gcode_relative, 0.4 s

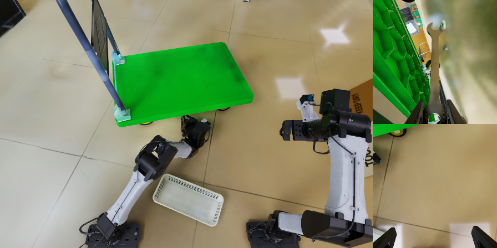R 280 -358 307, 45 1 -89, -3 -100 -3, 95. L 532 32 54, 93 34 -15, -23 21 -95, 30. Camera -98 38 931, 56 -2 -83, -2 -100 1

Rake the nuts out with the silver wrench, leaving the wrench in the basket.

T2 G91 G1 X-1.5 Y-0.8 Z-0.6 A0.4 B0.0 C-9.1 S0.0
